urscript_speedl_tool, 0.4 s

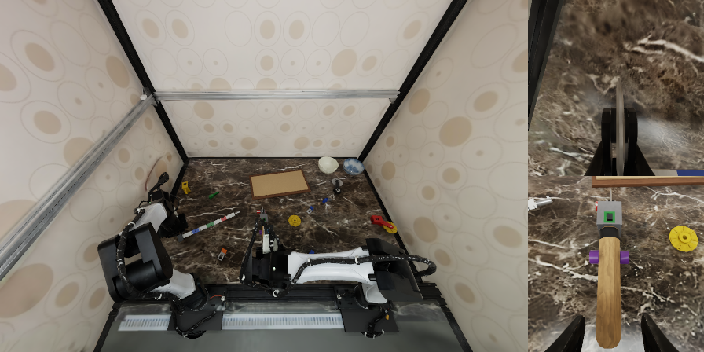R 20 695 209, -6 75 66, 99 -1 10, 50. L -376 745 292, -10 99 6, 88 6 47, 20. Camera 799, 0 77 63, 100 0 0

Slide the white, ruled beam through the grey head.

speedl(in_tool([-0.001, -0.002, 0.025, 0.00, -0.01, -0.01]), a=5) # right
rq_move(121) # right
speedl(in_tool([0.000, 0.001, 0.000, 0.00, 0.00, 0.00]), a=5) # left
rq_move(255) # left
